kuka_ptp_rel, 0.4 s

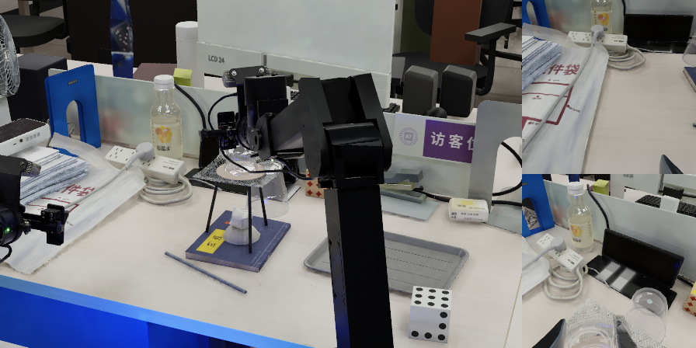R joints 40 111 83 15 2 -1, 474 59 219, 77 58 -26, 60 -80 0, 31. L joints 0 1 1 -10 -4 -1, 239 310 121, 98 6 -21, 6 -100 0, 88. Camera -749 -468 699, 85 34 -39, 37 -93 0

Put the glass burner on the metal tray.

R: PTP_REL {A1 -2.47, A2 -3.07, A3 0.46, A4 -3.69, A5 -1.57, A6 -0.43}
R: GRIP(24.0)
